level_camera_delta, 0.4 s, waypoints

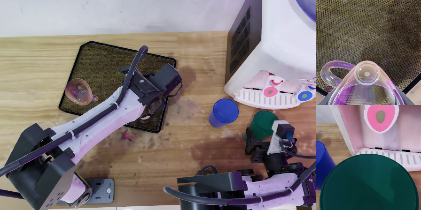R 303 724 133, -6 45 89, 100 5 4, 69. L -47 739 215, -11 97 22, 92 1 40, 71. Camera 808, 0 96 28, 100 0 0

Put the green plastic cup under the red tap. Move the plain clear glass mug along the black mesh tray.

R500493503506500499459 L496510494497501501520
